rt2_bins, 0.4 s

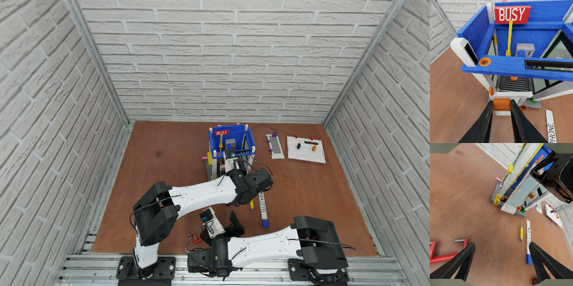R 139 39 120, 87 -2 -50, 26 -84 47, 88. L 307 22 184, 80 25 -54, 27 -96 -5, 26. Camera -121 68 897, 62 0 -78, 1 -100 1

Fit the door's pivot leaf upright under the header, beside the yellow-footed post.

0 141 127 136 136 101 121 0 128 128 128 128 128 128 221
